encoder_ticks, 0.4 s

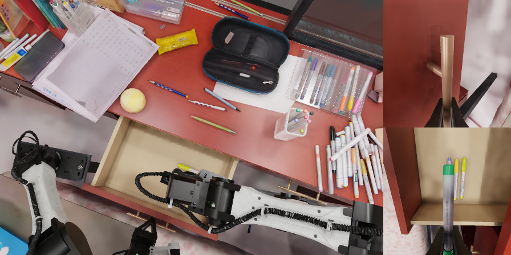R joints 89 76 44 -51 0 8, 5 -106 219, 1 12 -99, 99 -15 -1, 11. L joints -130 145 86 -58 -37 -40, -124 21 68, 70 -10 -71, -70 11 -71, 9. Camera 28 -74 1027, 17 3 -99, 20 -98 0
3061,2909,2549,1462,2053,2137,11,573,3698,3024,1385,1626,1592,9

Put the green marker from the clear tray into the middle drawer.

3129,3020,2465,1697,2082,2210,0,573,3698,3024,1385,1626,1592,0
